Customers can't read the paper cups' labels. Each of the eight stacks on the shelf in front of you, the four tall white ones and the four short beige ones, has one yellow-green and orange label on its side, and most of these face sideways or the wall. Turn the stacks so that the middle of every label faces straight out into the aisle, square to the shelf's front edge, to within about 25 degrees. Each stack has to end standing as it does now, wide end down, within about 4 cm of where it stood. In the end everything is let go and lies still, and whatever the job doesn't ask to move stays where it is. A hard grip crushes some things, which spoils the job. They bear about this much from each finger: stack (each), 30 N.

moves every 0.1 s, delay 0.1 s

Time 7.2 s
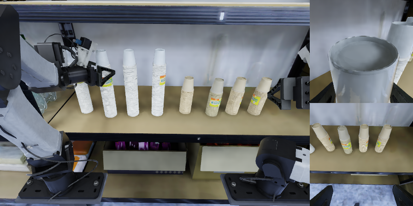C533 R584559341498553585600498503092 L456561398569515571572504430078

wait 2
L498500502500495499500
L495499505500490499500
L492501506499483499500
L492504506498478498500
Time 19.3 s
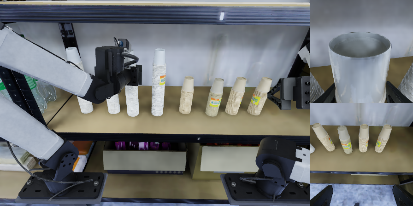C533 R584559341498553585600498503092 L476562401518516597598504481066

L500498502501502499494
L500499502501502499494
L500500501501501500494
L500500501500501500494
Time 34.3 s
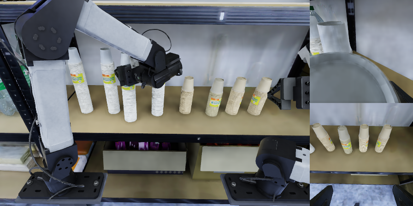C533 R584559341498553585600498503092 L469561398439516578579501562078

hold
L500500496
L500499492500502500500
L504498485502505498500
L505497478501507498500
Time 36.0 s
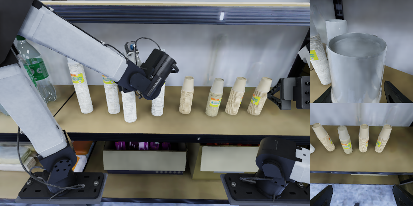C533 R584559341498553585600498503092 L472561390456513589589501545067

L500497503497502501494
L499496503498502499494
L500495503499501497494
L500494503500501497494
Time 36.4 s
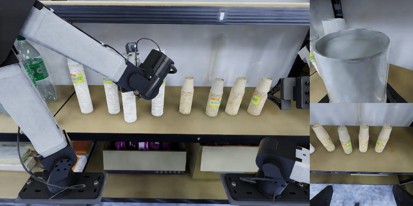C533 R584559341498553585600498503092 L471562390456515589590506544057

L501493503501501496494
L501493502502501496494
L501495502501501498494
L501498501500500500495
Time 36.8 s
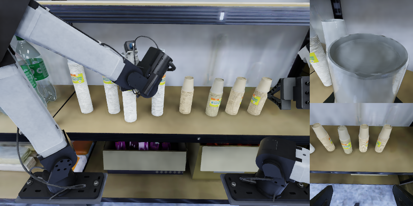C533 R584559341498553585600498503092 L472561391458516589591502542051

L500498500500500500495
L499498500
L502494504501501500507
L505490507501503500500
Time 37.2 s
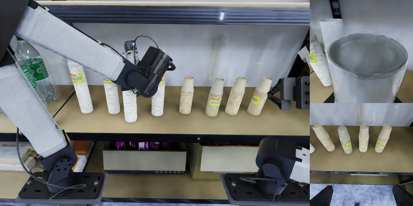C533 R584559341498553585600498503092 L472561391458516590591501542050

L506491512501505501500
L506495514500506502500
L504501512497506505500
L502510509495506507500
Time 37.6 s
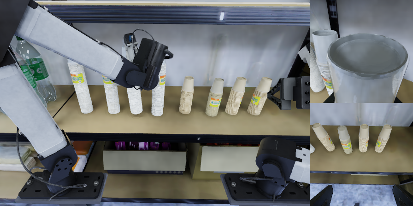C533 R584559341498553585600498503092 L474556396462513592592495539050

L502514507496505506500
L501517507496504505500
L501519506495504506500
L500521504495503506500
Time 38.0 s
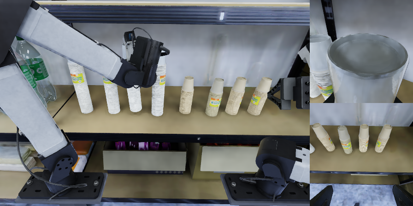C533 R584559341498553585600498503092 L473555399465513593593496536050

L499523502495502506500
L499522501495501506500
L500519500495501505528
L501516500496501504528
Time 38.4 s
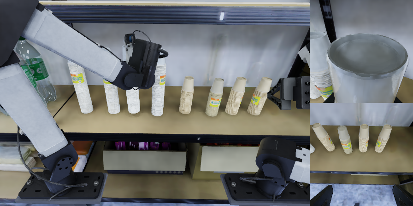C533 R584559341498553585600498503092 L473557399465513593593499536064

L501515500497501503514
L501515500497501503500
L501515500497501503500
L500514499497501503500
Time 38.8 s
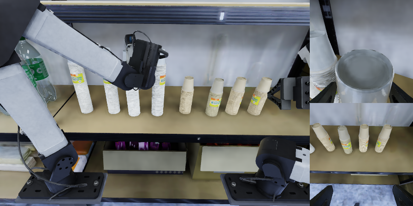C533 R584559341498553585600498503092 L473559399465514592593500536078

L500509500498501502500
L501504500
L501502500
hold
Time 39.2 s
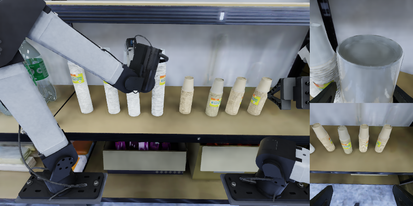C533 R584559341498553585600498503092 L473561399465515592594502535078

hold
hold
hold
hold
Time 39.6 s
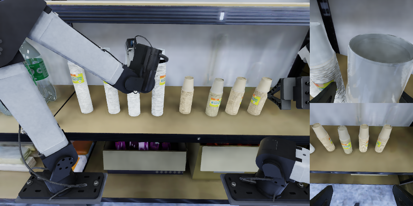C533 R584559341498553585600498503092 L473561399465515592594502535078

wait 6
R490498504501498501495 L501501493499501501500
R481497508502496501495 L503501486
R473501514502495499494 L504501472499504501500
R469507517500493495494 L505496462501505499500
R473509514498493493494 L501491465503503497500
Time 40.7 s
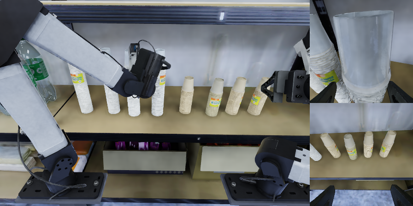C533 R577555346496545589600505502083 L476564391471519594596512527078

R477513517496492492495 L494491466502505496500
R477516521496491493500 L487495463500508497500
R480516521496492494500 L487494466500508497500
R485518526496492494500 L481496475496511495500
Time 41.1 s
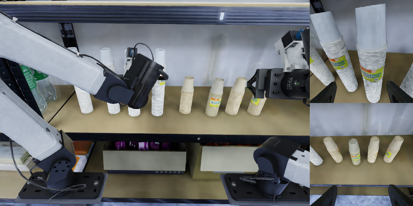C533 R573557353499545589600501500079 L473564380479520596597515519078

R484518533498489495500 L475501481492514495500
R483518526496487495500 L481501488493512495500
R486521526496485496500 L480501495492512495500
R493517531499487497500 L474504499490512497500
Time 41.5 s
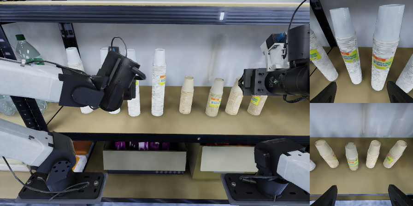C533 R572560363500543590600497502079 L465564376490528596599510508078

R495517527499488497500 L478507499491511498500
R495522526498486498500 L482501498494512496500
R501520529500487499500 L479504497493511498500
R502519525499488499500 L481503496494510498500
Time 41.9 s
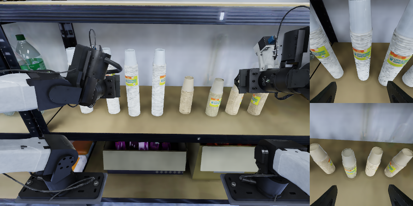C533 R576563374498540592600494504079 L451565375494536593600507504078

R503523524499487500500 L486499494496511497500
R506521526501486500500 L487498491497511497500
R505520521501488500500 L490496491498510497500
R504529515497489502500 L495491491499511497500
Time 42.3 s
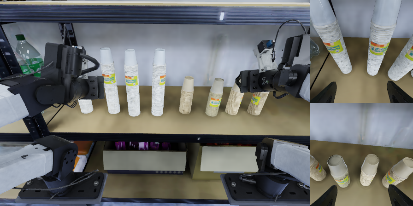C533 R582569384494540591599493510079 L442567373496541591600505503078

R506531512495491504500 L497488491500511498500
R509533512494493504500 L497481491503510497500
R505529508495494504500 L501475493505509498500
R498518502497494503500 L500471494506507498500
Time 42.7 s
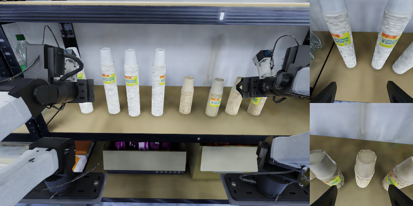C533 R587579388490546588599497513079 L437568371499545589600503500078

R495506499500495502500 L497470494506504499500
R494502499501496501500 L494470495507501500500
R495502499501496501500 L496471495507501500500
R495503499501497501500 L496473496506501500500
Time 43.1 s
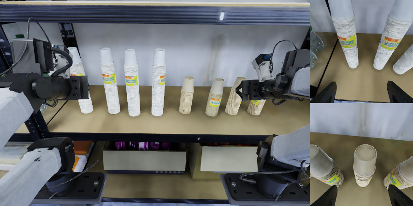C533 R586579388488546588599498515079 L433565370498545589600502502078

R495503498500497501500 L497474496506501500500
R496503498 L498475496506501501500
R498501499 L498477496505501501500
R499501499 L497478497505500501500
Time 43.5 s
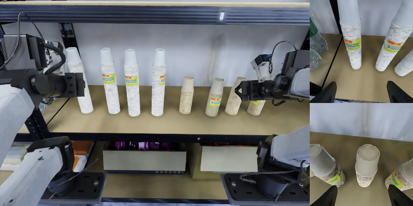C533 R585580388486545588599498517079 L431563369496544590600502503078

L498478497505500500500
L501481498504501500500
L502482498504502500500
L503483499504502501500
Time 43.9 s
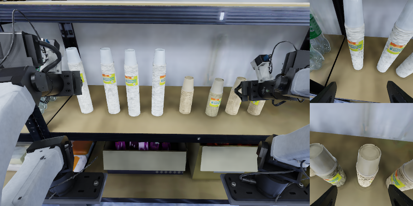C533 R585580388485545588598499517079 L430561369495542590600502504078

L503484499503501501500
L503484499503501501500
L502484498503501501500
L501488499503500500500
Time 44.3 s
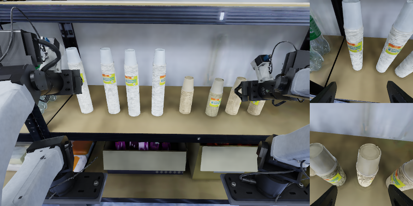C533 R585580388485545588598499517079 L430559368496541591600502504078

L500494499
L500497499
L500497499
L501498499
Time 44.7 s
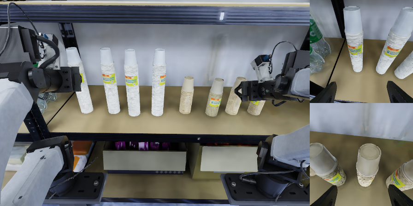C533 R585580388485545588598499517079 L430558368496540591600502504078

hold
hold
R504498508504501498500
R508495515508503496500
R506503523507501497500
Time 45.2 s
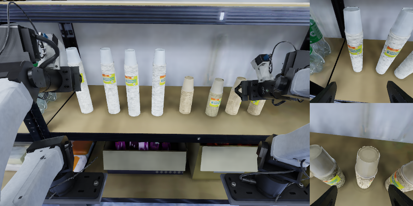C533 R587578391487540590598495517079 L430558368496540591600502503078

R502513526504499500500
R496524528498498503495
R493529527495497505495
R492525525494497505494
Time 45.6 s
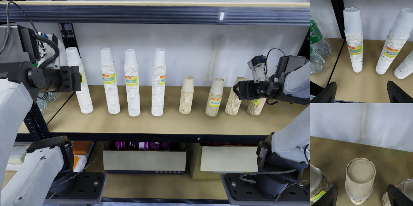C533 R587586399483540590598495520075 L430557368496540592600502503078

R494515525496498503494
R496499521500499501494
R499491515502500500494
R501488511503501500494
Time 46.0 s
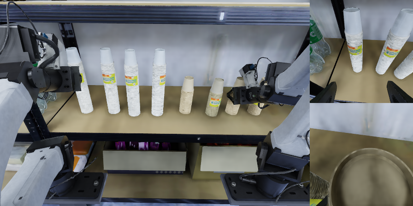C533 R585593403480545587597499523066 L430557368496540592600502503078

R501489509503501500494
R501490509503501500494
R501490509503501500494
R501492507502501500494
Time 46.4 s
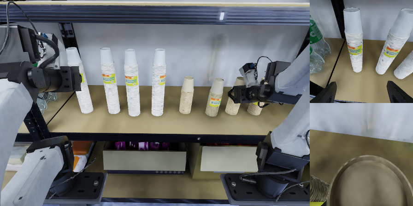C533 R585591405480544588597499523056 L430557368496540592600502503078

R500495504502501500494
R500498502501501500494
R500500500500501500494
hold
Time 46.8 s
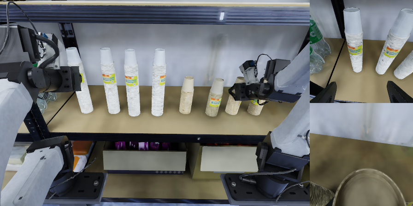C533 R585590406481542588598499522051 L430557368496540592600502503078

hold
hold
R503499498498505501507
R506497497497510501500
R509490495498517501500
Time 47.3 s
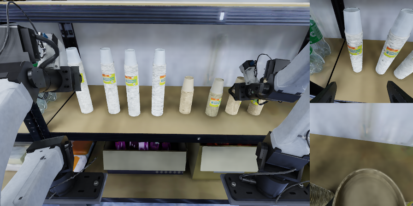C533 R585590406483544588598499519051 L430557368496540592600502503078

R513485493500523501500
R514483489502526500500
R514489484502528500500
R514499477500529501500
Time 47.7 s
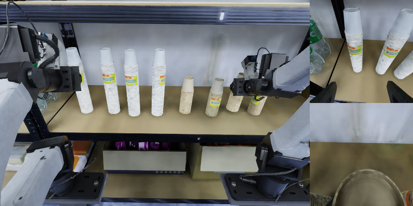C533 R586584405501543590600499499051 L430557368496540592600502503078

R515504473499530501500
R517504471500531501500
R517502471501531500500
R518502471501531500500
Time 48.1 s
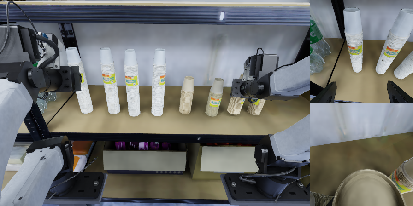C533 R587585398523544587597500474051 L430557368496540592600502503078

R517501471501531500500
R516500475503529500500
R515497480505527500500
R512498487506523500500
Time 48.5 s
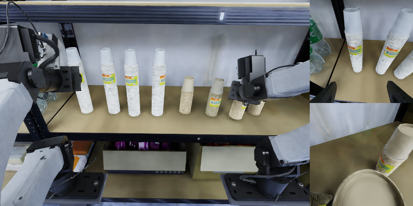C533 R588586392543545578588500452051 L430557368496540592600502503078

R509499493506519500500
R507502496504513500500
R506501498503508499500
R505500500503505499500
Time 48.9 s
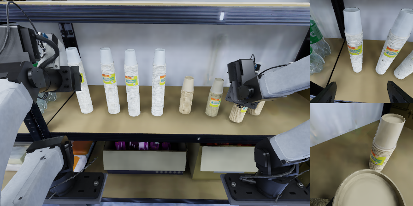C533 R589588391552544573581502441051 L430557368496540592600502503078

R503503499501503499500
R502507498
R502506497
R503506496
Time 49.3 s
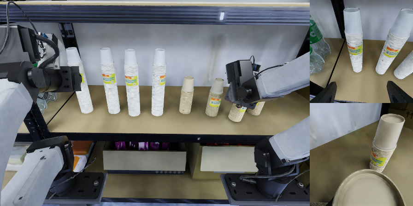C533 R589589392553543573580503440051 L430557368496540592600502503078

R504505495
R504505494498501498528
R504505494498501498528
R504505494498501498514
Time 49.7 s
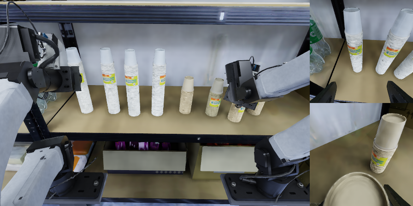C533 R589589392553543573580503440078 L430557368496540592600502503078

R504505495
R503503496
R502501498
hold
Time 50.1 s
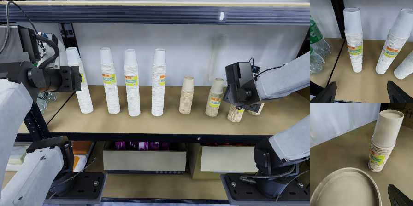C533 R589590391554543572579502439078 L430557368496540592600502503078

hold
hold
hold
hold
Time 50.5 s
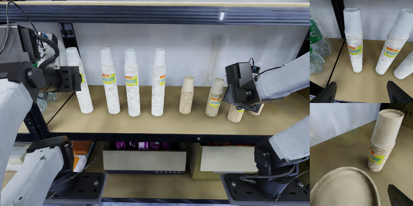C533 R589590390554543572580501440078 L430557368496540592600502503078

hold
hold
R497498503501495500500
R493497506501490500500
R489498508499483500500
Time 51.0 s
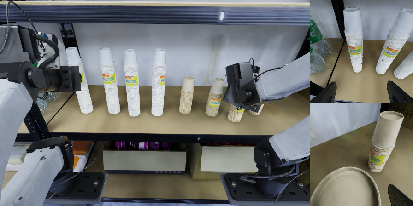C533 R589589391553541574581502442078 L430557368496540592600502503078

R487501509498477500500
R485503508498473499500
R483505507497470499500
R481506506496469499500
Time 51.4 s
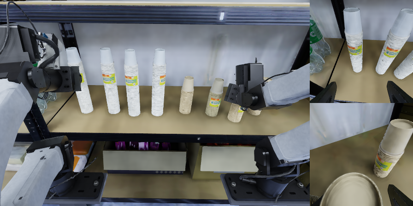C533 R588588392539540583590501457078 L430557368496540592600502503078

R479504507497468499500
R478503507498467499500
R477502505499467500500
R477502503499467500500
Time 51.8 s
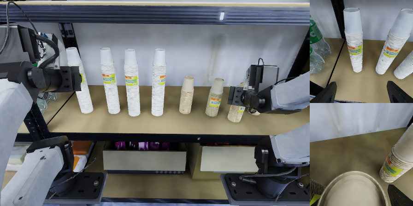C533 R587590393516543589599498483078 L430557368496540592600502503078

R476500502500467500500
R477500501500467500500
R478500500500467501500
R479499500500467501500
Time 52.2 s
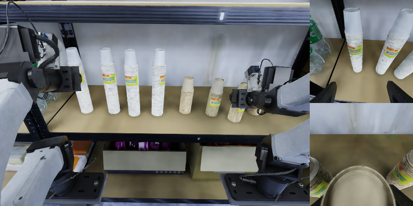C533 R585592391497545589600497505078 L430557368496540592600502503078

R480493502502467501500
R481488504504467501500
R483487503505467501500
R484487502505468501500
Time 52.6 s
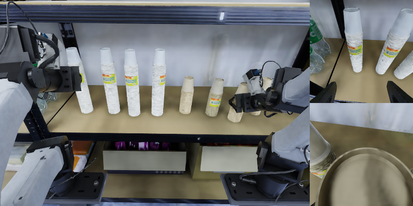C533 R583594390474549583596500530078 L430557368496540592600502503078

R485486501506468501500
R486484501508469500500
R488483501509469500500
R490483502510470500495
